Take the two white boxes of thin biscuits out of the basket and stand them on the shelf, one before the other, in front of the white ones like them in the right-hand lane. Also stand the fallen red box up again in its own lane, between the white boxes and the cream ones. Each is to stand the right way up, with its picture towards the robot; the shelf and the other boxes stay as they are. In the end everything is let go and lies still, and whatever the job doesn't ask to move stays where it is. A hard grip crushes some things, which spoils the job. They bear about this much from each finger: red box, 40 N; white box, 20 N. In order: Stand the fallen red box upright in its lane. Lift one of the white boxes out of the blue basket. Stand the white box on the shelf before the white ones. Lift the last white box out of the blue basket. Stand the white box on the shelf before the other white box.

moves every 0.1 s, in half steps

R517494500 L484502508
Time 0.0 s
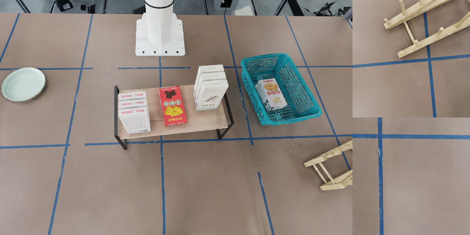C565 R272659343494600507400494494088 L705642343504600494400504504088

R534486500 L470502516498498501500
R571472501 L438506534498496501500
R601458501 L412506546496494501500
R638444504499498498500 L377510565494490502500
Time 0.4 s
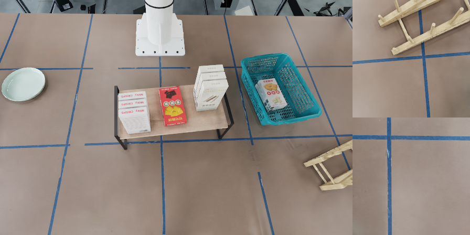C565 R279656343494600507400494494088 L699642346504600494400504502088

R668432503 L350512580494488500500
R690422505 L329514592492488501500
R703416505497498499500 L317514599492486501500
R710414507497496499500 L310514603493486503500
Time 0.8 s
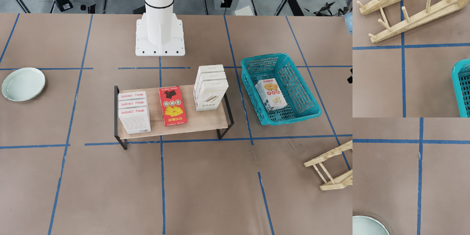C565 R300648343494600507400495493088 L680644357504600491400504497088

R713412505 L306512605493486503500
R715412505 L305512605493486503500
R715412505497496497500 L305512605491486504500
R716412506 L305512605491486504500
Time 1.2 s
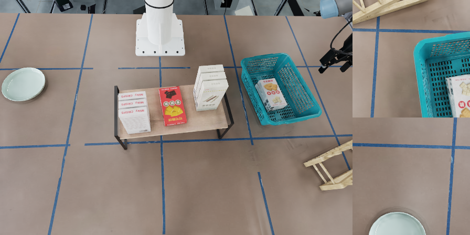C565 R322638343495600506400495492088 L659646368504599489400503492088

R716410506 L305512605491486504500
R714410507 L319510598493486503500
R714410507499498498500 L335510590493488503500
R714412507499498498500 L362508575494490502500
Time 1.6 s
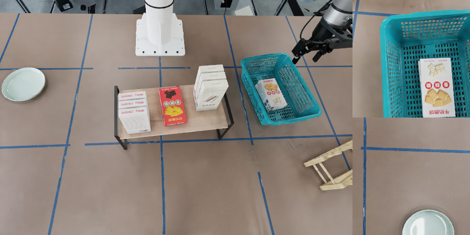C565 R352626344495600505400496491088 L634648381504599485401501485088

R714412507497496497500 L385506563494492502500
R716416506 L411504548496494501500
R718418506 L429502539496494501500
R719422508 L452500526
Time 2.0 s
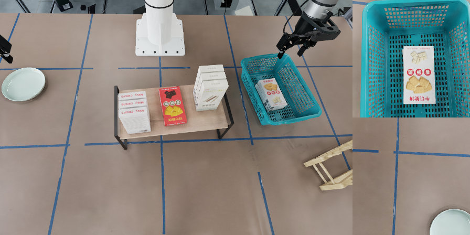C565 R378616344496600504401497490088 L623649388504599484402501482088

R721428507497498499500 L470500516
R723434508499496496500 L484500508
R725438507 L491500504
R725446507 L494498502
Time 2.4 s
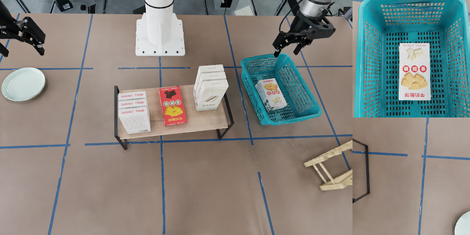C565 R404608345497600503401498489088 L620649389504598483402500481088

R727452507497496499500
R729458506
R729464508497496499500
R731470507
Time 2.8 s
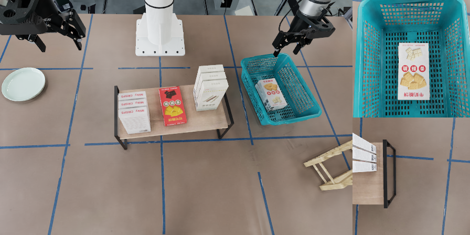C565 R432603345498600502401498488088 L620649389504598483402500481088

R731476507497496497500
R731482507
R733488506
R718492506497498497500
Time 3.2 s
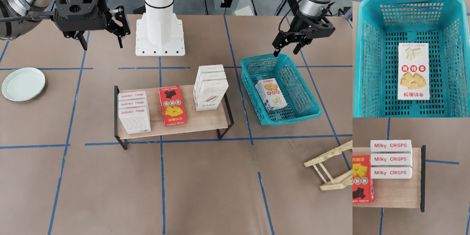C565 R459601345498600501401499486088 L620649389503598483402500481088

R703494507
R671496506499498496500
R643498506
R611498505
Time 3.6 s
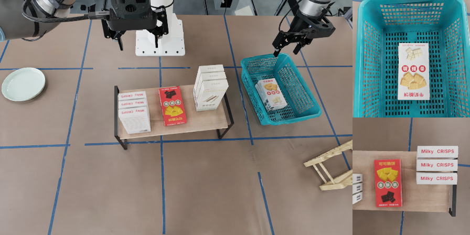C565 R479601346499600501401499486088 L620649389504598483402500481088

R587498504
R558498502
R537498501
R522498500
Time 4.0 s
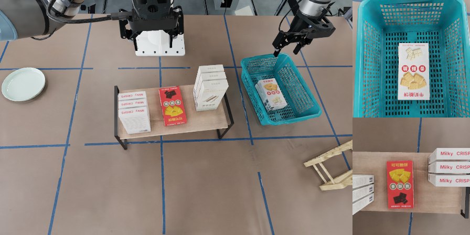C565 R489601346500600501401500486088 L620649389504598483402500481088

R511498502
R507498502
hold
hold
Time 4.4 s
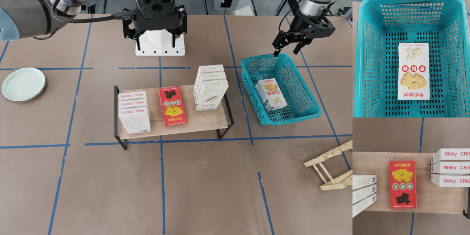C565 R490601346500600501401500485088 L620649389504598483402500481088

hold
R496500500
R496500500
R496500500
R496502500
R496502500
hold
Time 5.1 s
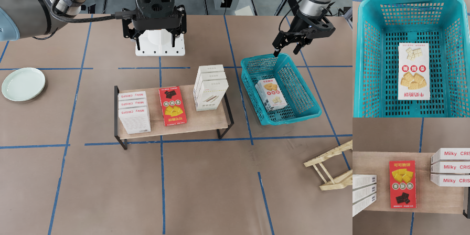C565 R490601346500600501401500485088 L620649389504598483402500481088

hold
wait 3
R513508489503498501500 L503514490
R523514481 L505530479
R544532462510498503500 L511558460
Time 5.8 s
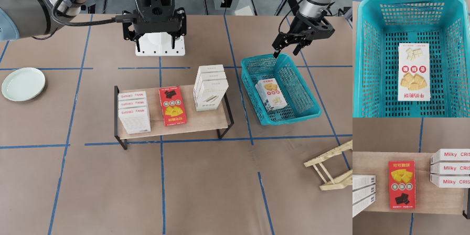C565 R490602345499600501401500485088 L620651388504598483402500481088

R560544450513498501500 L514582441
R571580439520498503500 L519616425500502500500
R575610433525498503500 L522642411
R563646446527496505500 L521652415
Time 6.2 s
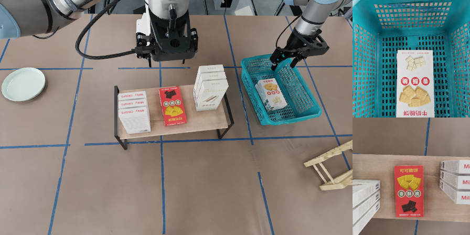C565 R498610339498600509401500484088 L622663380504598483402500481088

R547672459529496504500 L518654423
R529688476527496503500 L514636441
R518698491525498503500 L509618456
R508686499520498503500 L506594470
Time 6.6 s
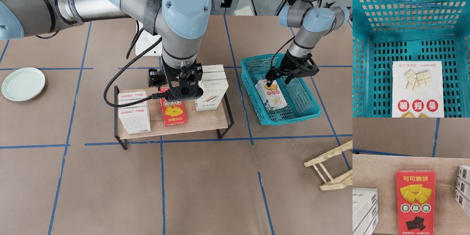C565 R503631334496598520401500483088 L624680372503598483402500482088

R503672503516498503500 L505574479
R501642504510498503500 L503556486
R501620504507500502500 L503544490
R501594504 L502530493
